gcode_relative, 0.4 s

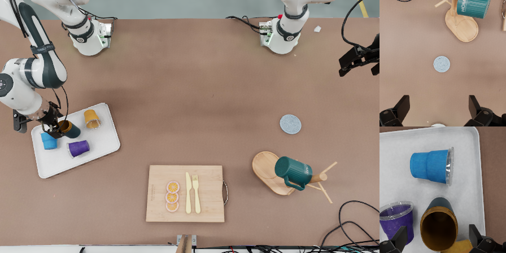R 514 -538 112, 0 -1 -100, -95 -31 0, 90. L 502 493 490, 0 0 -100, 3 -100 0, 89. Camera 861 28 1042, -34 -1 -94, 0 100 -1

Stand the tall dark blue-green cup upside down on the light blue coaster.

T1 G91 G1 X0.3 Y0.0 Z-14.3 A0.1 B0.1 C0.0 S89.6
